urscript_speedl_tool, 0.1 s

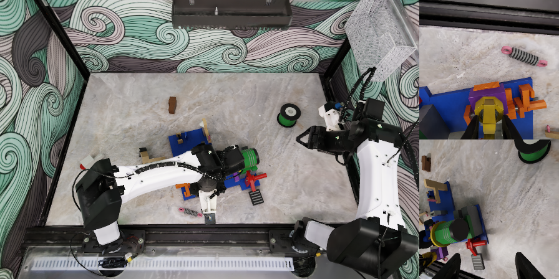R 307 669 359, -41 81 42, 89 45 0, 58. L -2 783 231, -1 100 0, -100 -1 -7, 27. Camera 890, 1 88 48, 100 -1 0

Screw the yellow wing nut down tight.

speedl(in_tool([0.000, 0.000, 0.000, 0.00, 0.00, 0.00]), a=5) # right
rq_move(98) # right
speedl(in_tool([0.006, 0.019, -0.074, -0.10, 0.03, 0.00]), a=5) # left
rq_move(179) # left
